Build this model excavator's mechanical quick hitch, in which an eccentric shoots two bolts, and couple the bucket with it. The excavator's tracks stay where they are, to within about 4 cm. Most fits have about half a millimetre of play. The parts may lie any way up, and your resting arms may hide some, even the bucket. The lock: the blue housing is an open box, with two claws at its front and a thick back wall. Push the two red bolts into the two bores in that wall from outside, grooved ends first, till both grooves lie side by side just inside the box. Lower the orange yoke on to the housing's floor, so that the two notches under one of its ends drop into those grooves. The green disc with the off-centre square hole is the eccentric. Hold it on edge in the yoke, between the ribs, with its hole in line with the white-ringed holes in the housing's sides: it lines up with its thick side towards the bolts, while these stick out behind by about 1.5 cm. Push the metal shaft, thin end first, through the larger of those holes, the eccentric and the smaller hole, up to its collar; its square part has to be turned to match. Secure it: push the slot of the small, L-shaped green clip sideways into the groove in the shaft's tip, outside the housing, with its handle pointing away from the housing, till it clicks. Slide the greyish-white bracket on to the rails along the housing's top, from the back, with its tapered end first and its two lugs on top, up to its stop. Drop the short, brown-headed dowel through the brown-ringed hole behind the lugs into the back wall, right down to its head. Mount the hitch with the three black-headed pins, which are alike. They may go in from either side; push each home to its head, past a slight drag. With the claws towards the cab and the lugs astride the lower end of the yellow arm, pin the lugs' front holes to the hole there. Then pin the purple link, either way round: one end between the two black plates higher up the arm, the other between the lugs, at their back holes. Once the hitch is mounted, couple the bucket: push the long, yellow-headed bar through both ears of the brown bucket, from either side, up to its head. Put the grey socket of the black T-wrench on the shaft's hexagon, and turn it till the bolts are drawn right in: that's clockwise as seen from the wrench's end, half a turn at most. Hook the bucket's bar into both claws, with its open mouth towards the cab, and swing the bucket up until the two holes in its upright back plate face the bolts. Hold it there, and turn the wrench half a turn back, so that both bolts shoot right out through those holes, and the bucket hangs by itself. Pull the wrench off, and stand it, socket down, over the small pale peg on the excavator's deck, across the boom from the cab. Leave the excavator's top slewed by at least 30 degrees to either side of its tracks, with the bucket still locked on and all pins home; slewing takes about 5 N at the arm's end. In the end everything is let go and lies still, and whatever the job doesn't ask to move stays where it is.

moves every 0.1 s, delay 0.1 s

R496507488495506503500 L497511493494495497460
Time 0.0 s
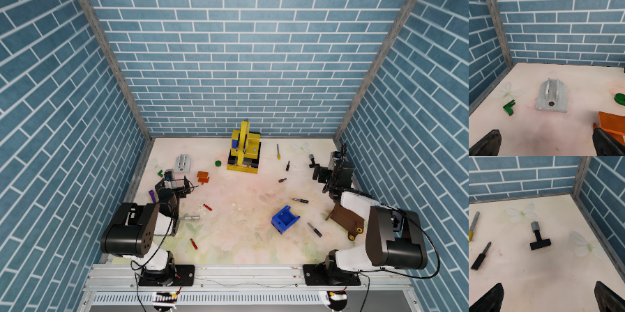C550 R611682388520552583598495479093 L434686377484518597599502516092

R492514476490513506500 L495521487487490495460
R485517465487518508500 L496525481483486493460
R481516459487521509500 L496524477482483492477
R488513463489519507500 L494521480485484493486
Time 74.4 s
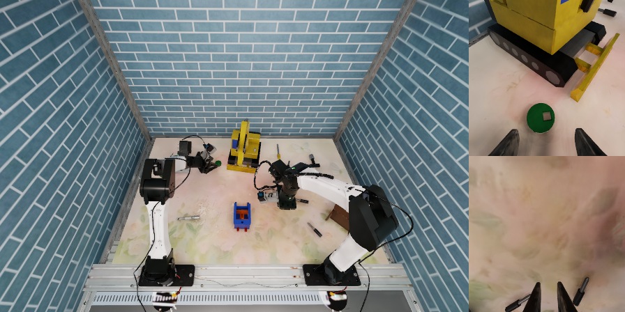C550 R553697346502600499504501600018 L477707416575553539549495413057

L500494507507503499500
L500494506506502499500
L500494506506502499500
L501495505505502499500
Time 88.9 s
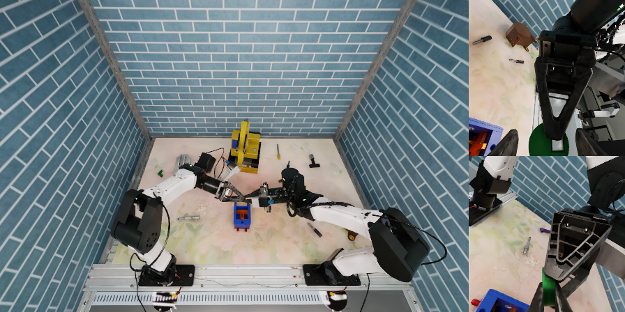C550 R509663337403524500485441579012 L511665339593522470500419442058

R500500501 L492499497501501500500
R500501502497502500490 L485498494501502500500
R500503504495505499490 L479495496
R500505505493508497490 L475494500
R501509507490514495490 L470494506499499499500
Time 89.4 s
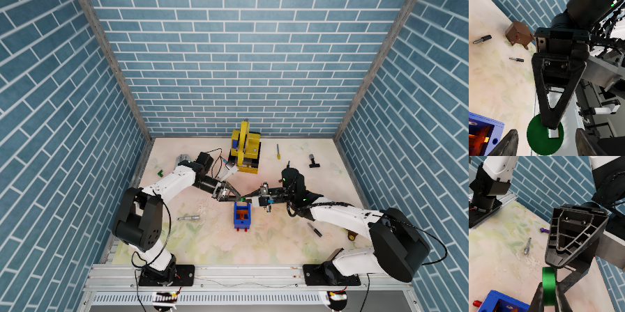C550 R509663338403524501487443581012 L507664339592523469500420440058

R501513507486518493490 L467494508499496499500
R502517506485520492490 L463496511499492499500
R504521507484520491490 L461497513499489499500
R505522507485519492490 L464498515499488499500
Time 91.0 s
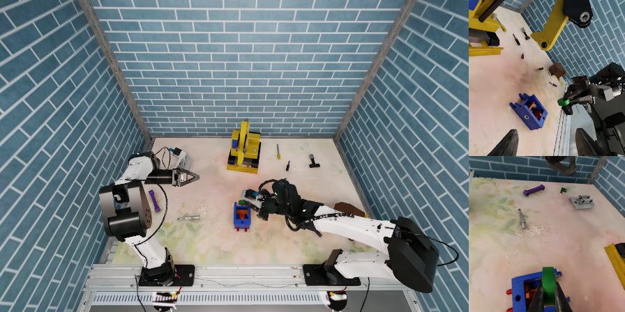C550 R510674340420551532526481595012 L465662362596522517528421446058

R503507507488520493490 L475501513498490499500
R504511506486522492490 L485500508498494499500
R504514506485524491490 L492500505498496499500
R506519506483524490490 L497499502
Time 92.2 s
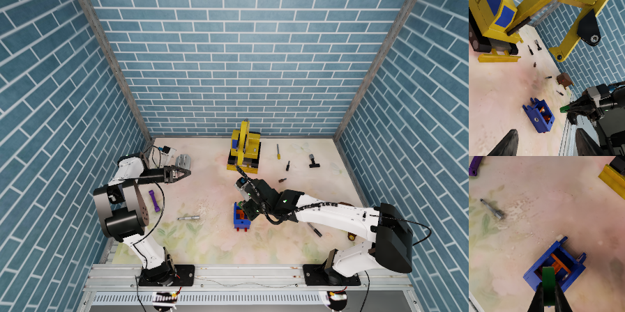C550 R510680341455581537574510567012 L458662366594523527534420450058

R511519499484523487490
R511519500484523487490
R512519500484523487490
R512520499483523486490
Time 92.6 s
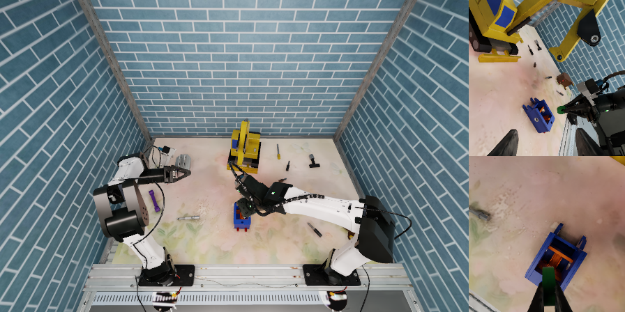C550 R510683342468590531587514548012 L457662366594523527534420451058

R513519498483523486490
R512519498483522486490
R512519497483521487490
R512519498483520487490
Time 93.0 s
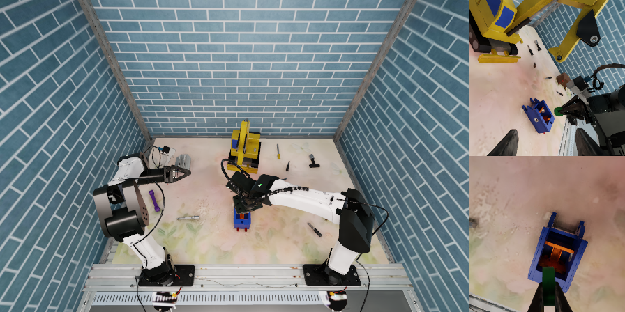C550 R510686342481596521596513527012 L458662366594522527533420450058

R512519498483520487490
R510519499484518488490
R509519499485517489490
R511517497488512490490
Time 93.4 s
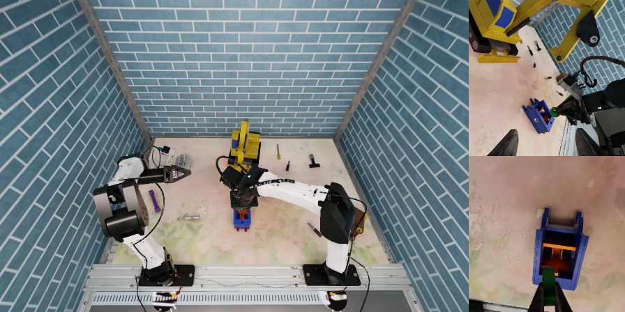C550 R509689344489599511599510507012 L458662366594522527533420450058

R512516496492508491490
R512516496494504492490
R510517498495503493490
R509518499496502493490
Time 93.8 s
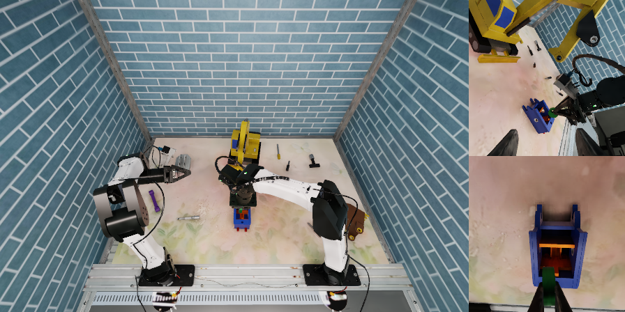C550 R509691343492600505600508498012 L458662366594522527533420450058

R509519500497501493490
R509518500497500493490
R509517499498500493490
R509516499498500493490
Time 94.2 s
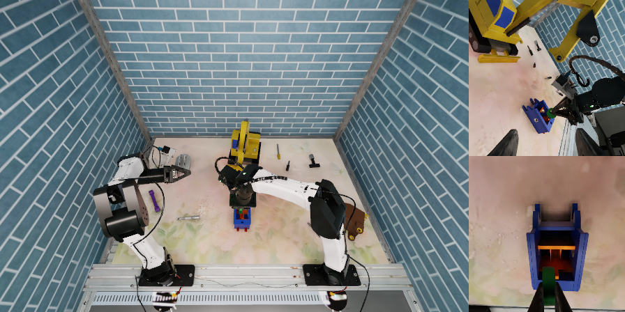C550 R509693343493600503600507496012 L458662366594522527533420450058

R509515499498500494490
R509514499498500494490
R510514499498500493490
R510514498498500493490
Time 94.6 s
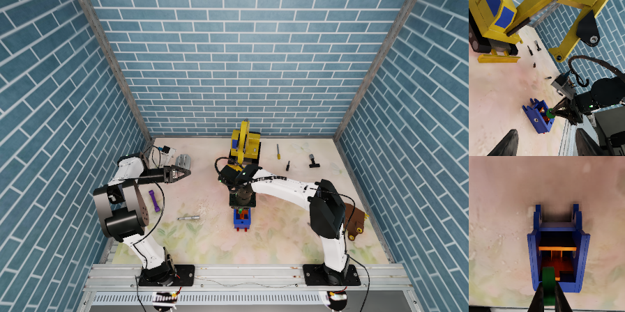C550 R509693344493600503600507496012 L458662366594522527533420450058

R510513499498500493490
R509509499498500495490
R508504500500500496490
R506501500
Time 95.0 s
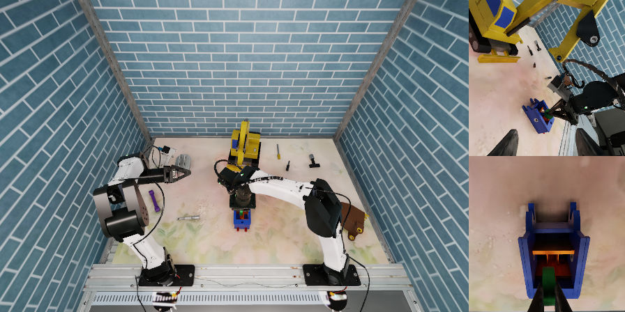C550 R510697343497600501600503496012 L458662366594522527533420450058

R503499500
hold
R499498500
R499498500
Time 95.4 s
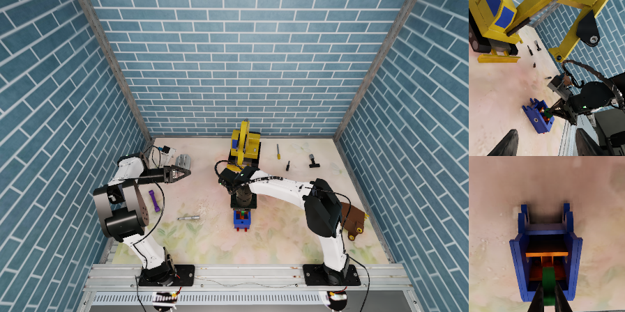C550 R512697343499600501600501495012 L458662366594522527533420450058

R498498500
R499498500
R499498500
R499498501
R499498501
R499498501
R497502499
R496506498
R497510499
R498513499
R498513500
R497511500
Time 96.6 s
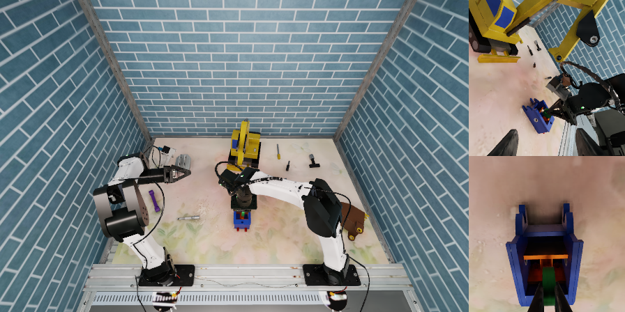C550 R512699343500600501600500495012 L458662366594522527533420451058

R496511500
R497513500500499500490
R498512499
R498511499
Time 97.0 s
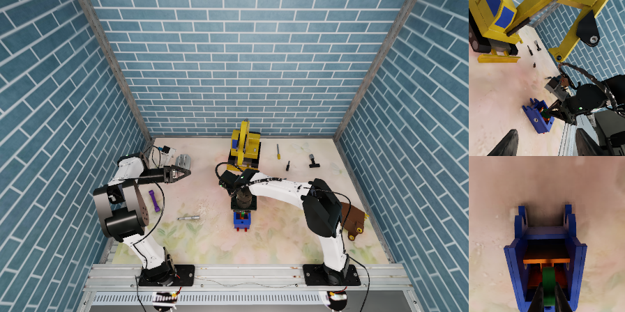C550 R512701343499600502600501495012 L458662366594522527533420451058

R499511499
R499510499
R499509499
R499508499
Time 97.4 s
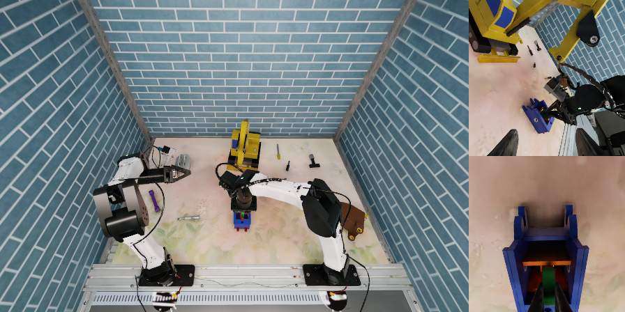C550 R512702343499600502600502495012 L458662366594522527533420451058

R499508499
R499507499
R499505499
R499503499
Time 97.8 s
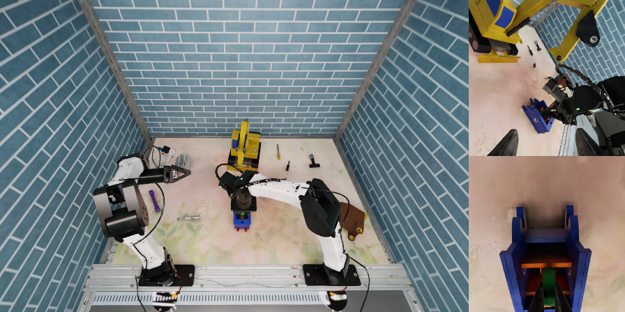C550 R512703343499600502600501495012 L458662366594522527533420450058

hold
hold
hold
hold
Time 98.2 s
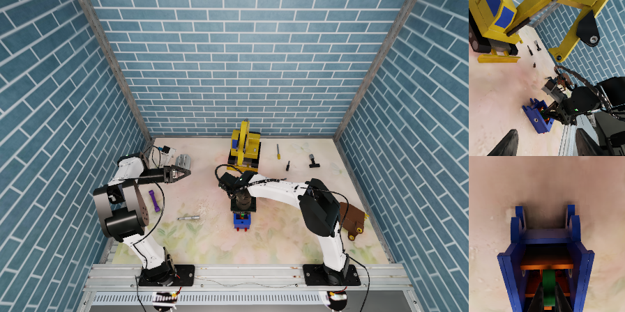C550 R512704343499600501600501496012 L458662366594522527533420450058

hold
hold
hold
hold
R500499499
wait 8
R500499500
hold
R499500500
R499502500
R499504500
R499506500
R499508501
R499508501
R499509501
R499510501
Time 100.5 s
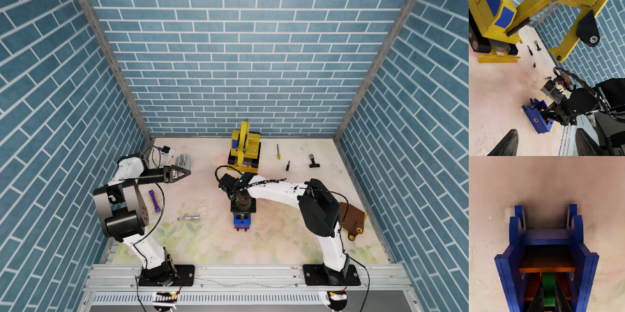C550 R512705343499600502600501496012 L458662366594522527533420450058

R499510501
R500509501
R500508500
R500507500
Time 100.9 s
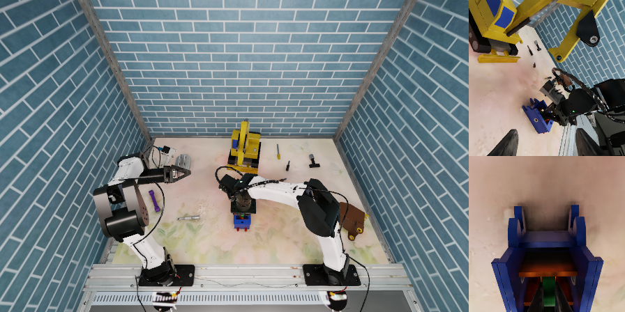C550 R512706343499600502600501496012 L458662366594522527533420450058

R500506500
R500506500
R500506500
R500506500
R500505500
R500503500
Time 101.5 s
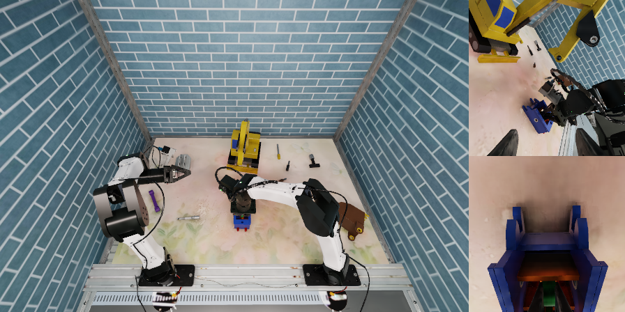C550 R512708343499600502600501496012 L458662366594522527533420450058

hold
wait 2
R500500500500501500514
R500500500500501500512
R500500500500500500511
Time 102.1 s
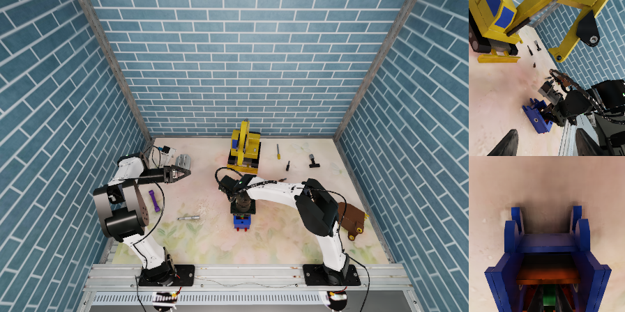C550 R512708343499600502600501496018 L458662366594522527533420450058

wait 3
R503491498499500499500
R506482496498500497500
R502471497499498499500
R496461501502495502500
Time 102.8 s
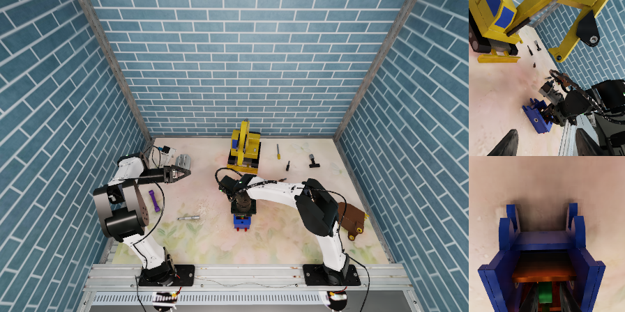C550 R513707342501600500600499496023 L458662366594522527533420450058

R486461503506489507500
R480461504509484510500
R474462504511479512500
R469463507513477515500
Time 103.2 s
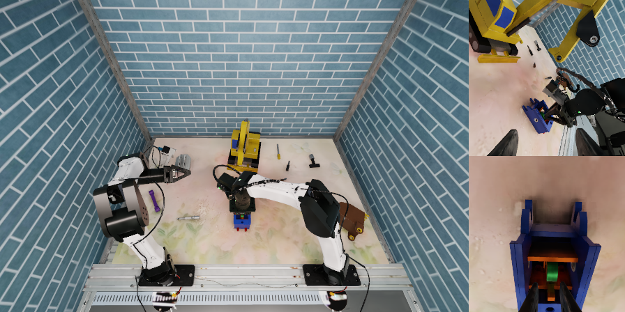C550 R510701342498600503600501505023 L458662366594522527533420450058

R467466508514475516500
R466469508515475517500
R468473506515475516500
R468477505515474516500
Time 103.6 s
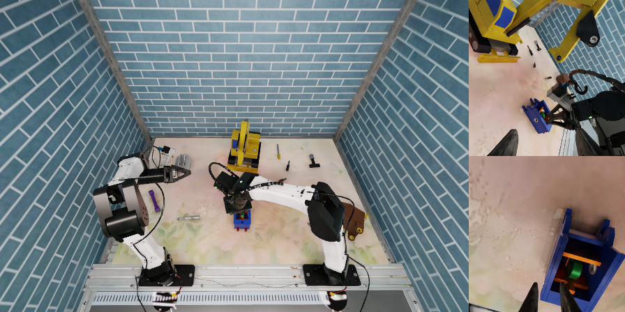C550 R502696342486598510596511527023 L458662366594522527533420450058

R467479505515474516500
R466479505515474517500
R464480504515474518500
R463480503514473519500
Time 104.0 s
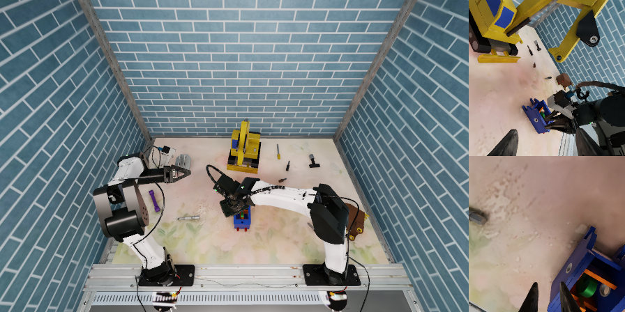C550 R496697342475595516586514550023 L458662366594522527533420450058

R462481502514473520500
R461481502514473520500
R461481503514473520500
R461481504515473521500
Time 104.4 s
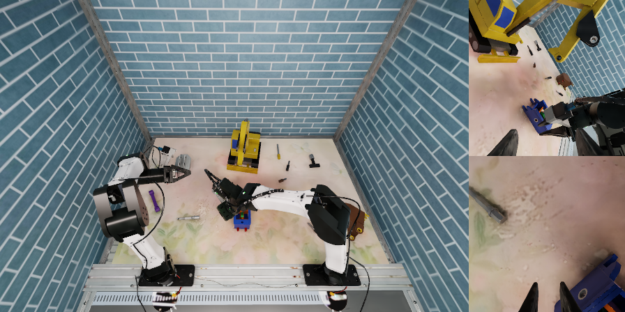C550 R489699342462591517570517569023 L458662366594522527533420450058

R461484503514473521500
R463489501514472519500
R464491502513473518500
R466497501513473517500
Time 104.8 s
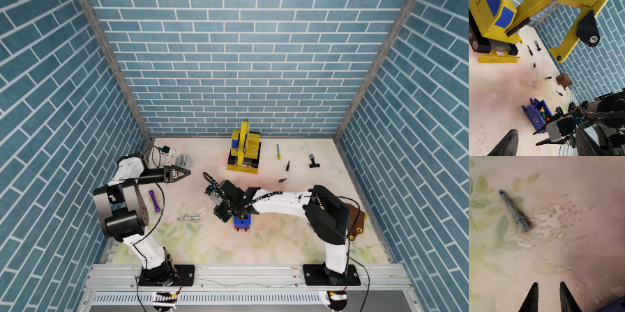C550 R481699342446583516549516585023 L458662366594522527533420450058

R469502500512474515500
R471503500511474515500
R472499502511476515500
R474496503510478515500
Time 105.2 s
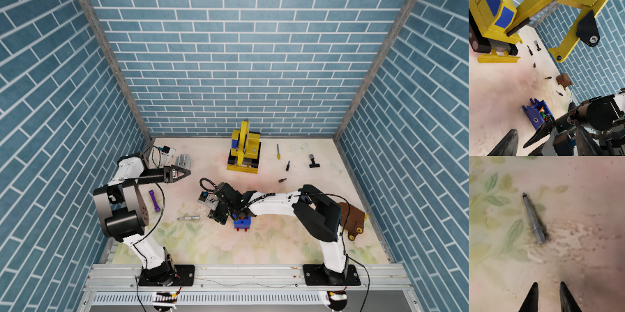C550 R474704340436577509527512595023 L458662366594522527533420450058

R477492502509481514500
R478489502508483513500
R479487503507485513500
R479485504507486513500
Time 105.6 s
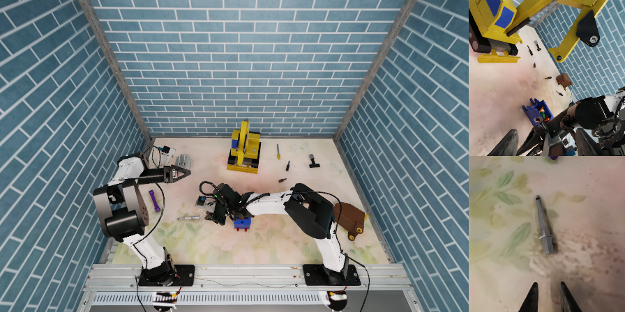C550 R471708340431572503511507599023 L458662366594522527533420450058

R479485505506487512500
R480483506506488512500
R481484506505489511500
R485484506504492510500
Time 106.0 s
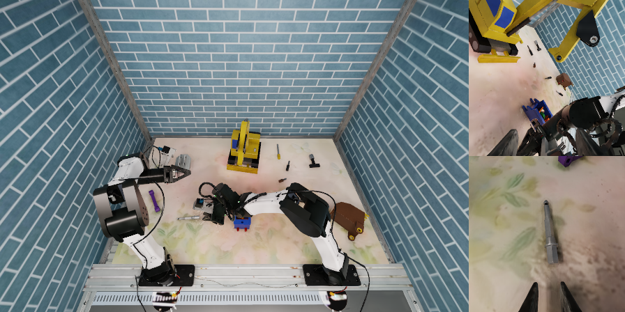C550 R468709339428569498501504600023 L458662366594522527533420450058

R488484506503494509500
R489483505502496508500
R490483506502496508500
R490483506502497507500
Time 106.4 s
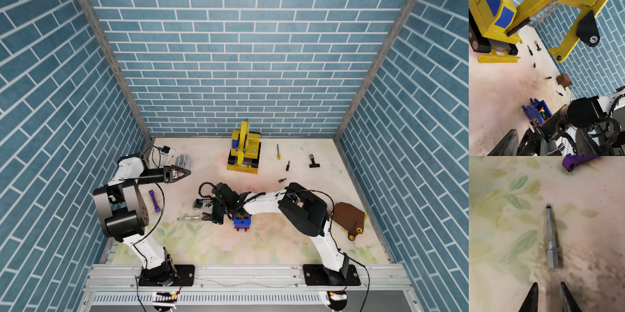C550 R467709339427568497498503600023 L458662366594522527533420450058

R490484506502497507500
R491485505502497506500
R494491502501498504500
R498496500
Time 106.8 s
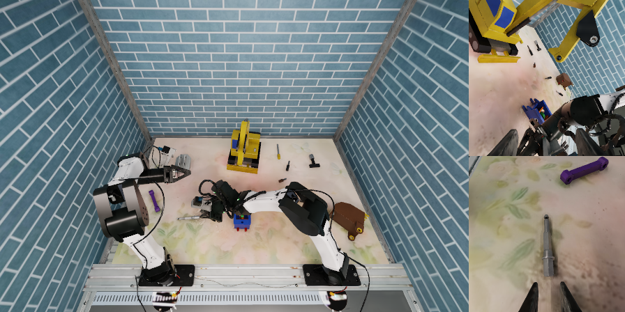C550 R465705341424564496496501600023 L458662366594522527533420450058

hold
hold
hold
hold
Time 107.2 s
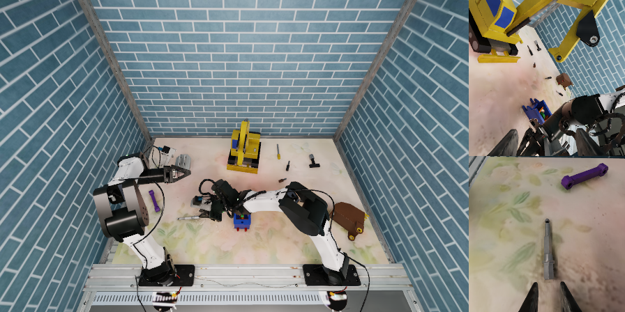C550 R464705341423563496495501600023 L458662366594522527533420450058

R500502500
R499504499
R497505499499500500500
R496506498
R495506498
R494504498
R493504499
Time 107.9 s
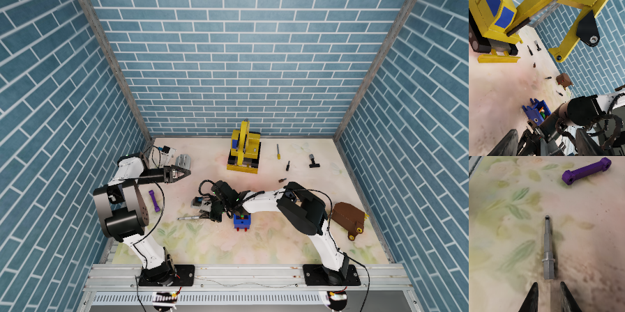C550 R464707341423564495495501600023 L458662366594522527533420450058

R492504500
R492507500
R491508499
R492507498
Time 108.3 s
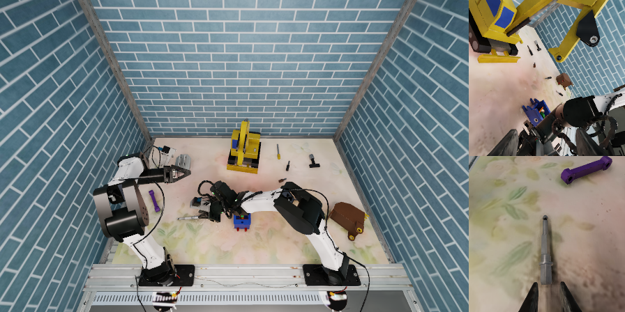C550 R462709342423564495495501600023 L458662366594522527533420450058

R492506497
R491505497
R490505496
R492505495
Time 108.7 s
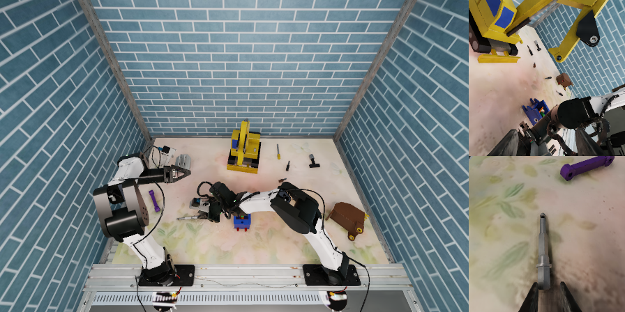C550 R461711342423563495495501600023 L458662366594522527533420450058

R493505494499500500500
R494504495
R494503496
R495501495
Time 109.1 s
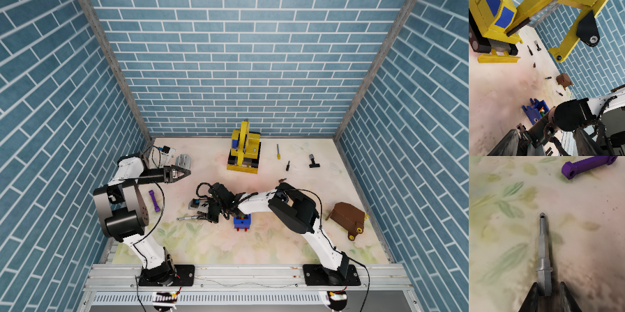C550 R460713342423563495494501600023 L458662366594522527533420450058

R495500495
R495500495
R496500495
R497501495
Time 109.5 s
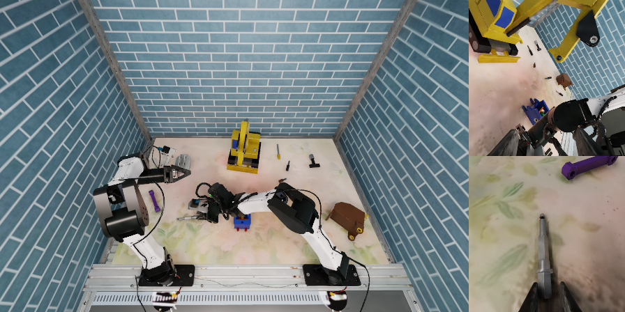C550 R460713342423563495494501600023 L458662366594522527533420450058

R499501498
hold
R501501502
R501501502
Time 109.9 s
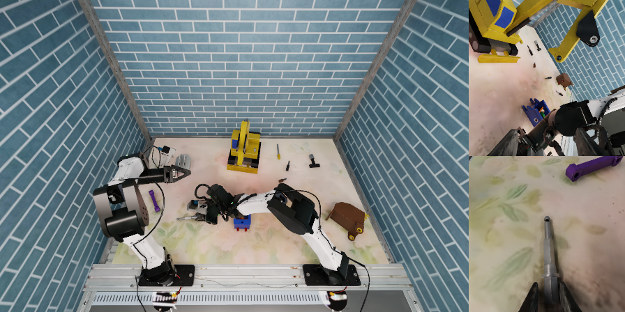C550 R459713340423563494494502600023 L458662366594522527533420450058

R501501502
hold
R500500501500500500483
R500501501500500500483
R500501501500500500492
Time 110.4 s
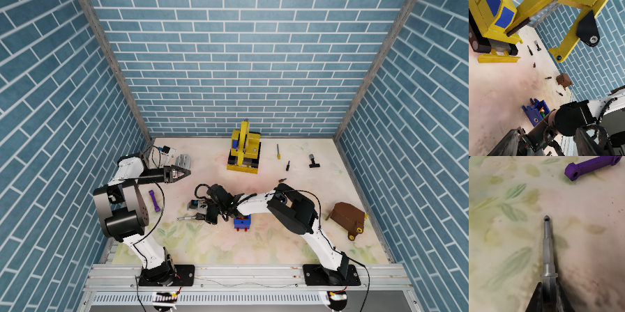C550 R459713341423563494494502600013 L458662366594522527533420450058

R500500501500500500494
R500500501500500499494
R501500501500500499494
R505493501 L500501500501497504534
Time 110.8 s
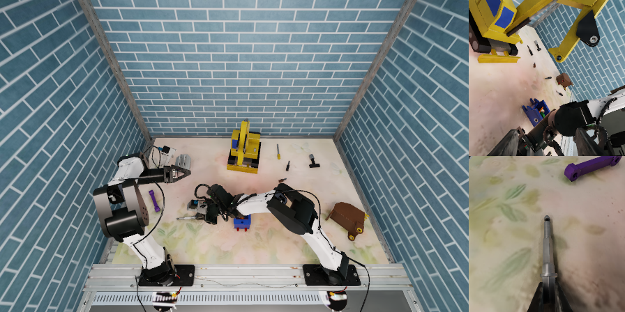C550 R459713341423563495494502600012 L458662366594522527533420450058

R510486501499499497490 L500503501502493507534
R520476504500497497490 L502502495503490511518
R530467505501495498490 L503499492504488514500
R531465506502495499490 L501498497504489513500
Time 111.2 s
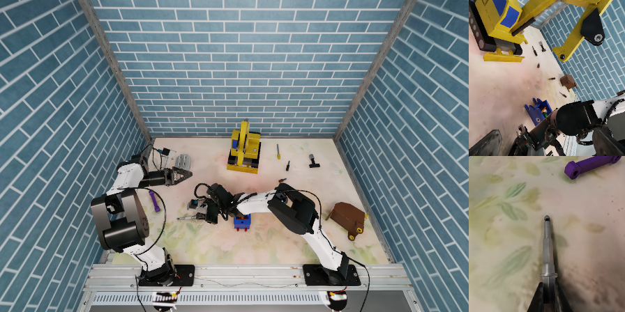C550 R460712341424565494494502600012 L458663364591526533540422452091

R534462507503495501490 L503502498503488512500
R535464504503494502490 L505506498502486512500
R540466502503493502490 L507507494502485513500
R530472500502493502490 L503501499503488511500
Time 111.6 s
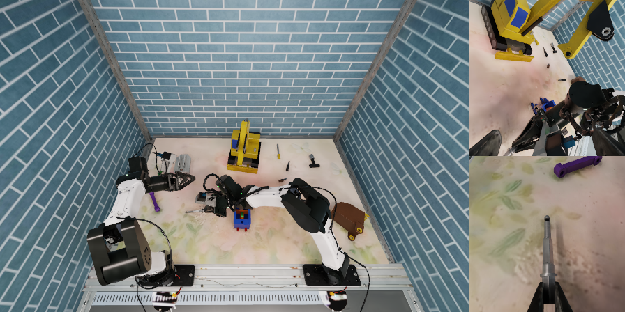C550 R469706346425566495494500600012 L460662360585534541551427455091

R531471500502493503490 L503501502505487511500
R533471498502493503490 L505506500504485511500
R541469497502494503490 L509509494504483512500
R531471497502495503490 L504502499505486510500
